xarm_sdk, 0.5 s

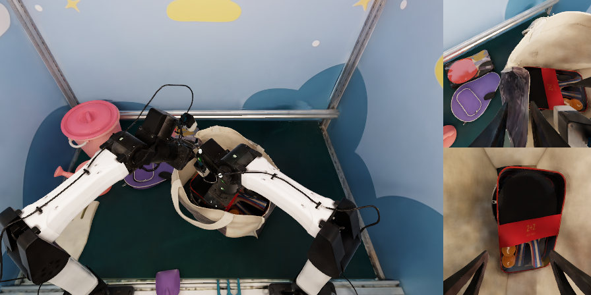R 260 -77 195, 26 5 -96, 76 -62 17, 96. L 352 43 277, 53 -41 -74, -60 -80 2, 36. Camera -120 -51 879, 63 -2 -77, -2 -100 1
right.set_servo_cartesian([260.1, -76.5, 194.8, 169.8, -11.5, 52.9])
right.set_gripper_position(841)
left.set_servo_cartesian([352.1, 43.1, 277.4, 178.5, -42.2, -35.9])
left.set_gripper_position(312)

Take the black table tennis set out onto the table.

right.set_servo_cartesian([260.4, -79.3, 181.9, 168.2, -9.0, 52.6])
right.set_gripper_position(845)
left.set_servo_cartesian([352.1, 44.1, 279.7, 180.1, -42.5, -36.3])
left.set_gripper_position(156)
